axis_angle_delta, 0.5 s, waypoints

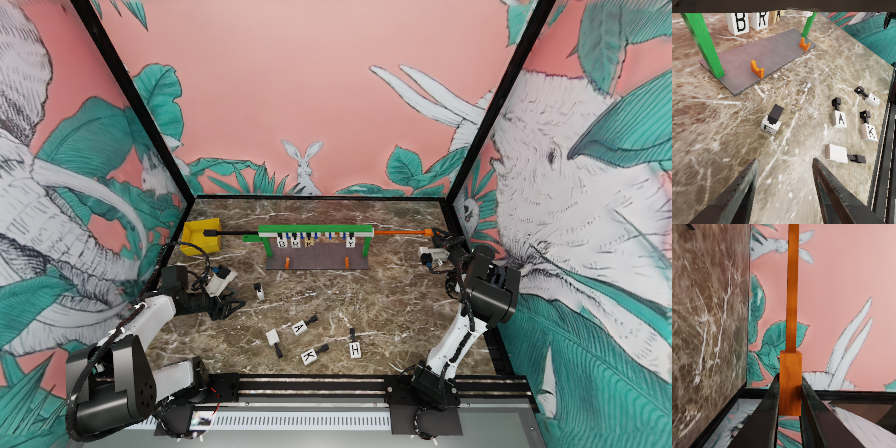R 448 -400 158, 88 47 -1, 1 0 100, 18. L 233 236 96, 39 -70 -60, -72 -64 28, 57. Camera -118 -55 897, 63 -1 -78, 0 -100 1

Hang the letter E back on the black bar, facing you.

right position: 0.0 0.0 0.0; rotation: -0.03 -0.18 -0.98 0.1; gripper: 1.4
left position: 2.9 0.2 -3.7; rotation: -0.07 -0.93 -0.35 29.8; gripper: 5.5
